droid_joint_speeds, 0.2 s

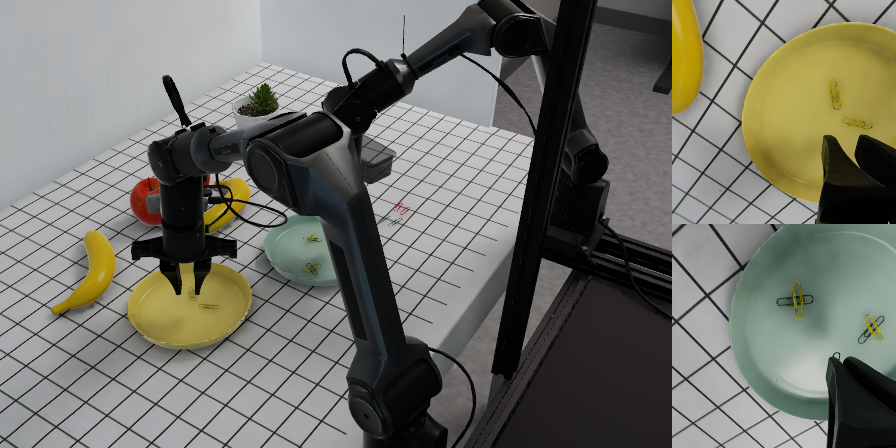R joints 46 115 -81 -4 56 -7, 287 -12 45, 6 6 -100, 81 -58 2, 6. L joints -13 112 -79 3 57 37, 388 224 53, 8 -2 -100, -77 -63 -5, 20. Camera -249 799 776, 44 -67 -59, -83 -55 1

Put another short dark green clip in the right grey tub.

[-0.67, -0.39, 0.28, 0.01, -0.01, -0.51, 1.00, 0.00, 0.00, 0.00, 0.00, 0.00, 0.00, 0.79]
